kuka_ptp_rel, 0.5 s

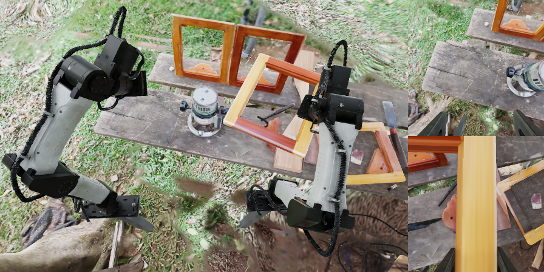R joints -14 59 82 -80 10 12, 204 -394 293, 49 -31 -82, -50 -87 3, 41. L joints -38 85 112 -84 -23 -31, 286 166 354, 65 -2 -76, -1 -100 1, 69. Camera -187 -27 898, 47 -3 -88, -4 -100 1

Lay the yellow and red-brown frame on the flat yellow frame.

R: PTP_REL {A1 -38.15, A2 2.71, A3 -8.10, A4 9.99, A5 -11.00, A6 -17.75}
R: GRIP(0.0)
L: PTP_REL {A1 -0.04, A2 -0.16, A3 -0.21, A4 0.12, A5 0.08, A6 0.05}
L: GRIP(69.5)
